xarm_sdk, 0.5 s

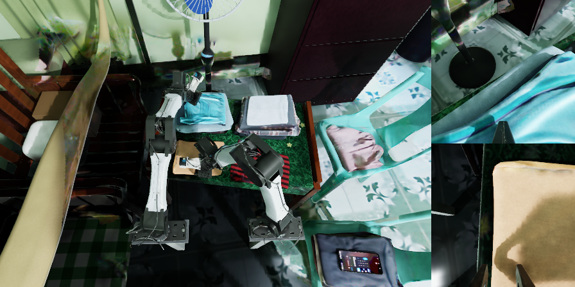R 267 90 36, 8 48 -87, 100 -7 5, 28. L 653 82 111, 58 -46 -68, -62 -79 0, 0. Camera -139 17 1029, 48 -2 -88, -3 -100 0
right.set_servo_cartesian([267.3, 90.4, 35.9, 176.5, -29.0, 88.0])
right.set_gripper_position(249)
left.set_servo_cartesian([652.8, 81.5, 110.6, 179.6, -47.5, -37.8])
left.set_gripper_position(0)

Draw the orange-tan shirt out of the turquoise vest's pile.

right.set_servo_cartesian([263.1, 82.3, 73.0, 177.4, -28.1, 86.7])
right.set_gripper_position(254)
left.set_servo_cartesian([639.7, 88.0, 152.4, 178.3, -43.8, -35.8])
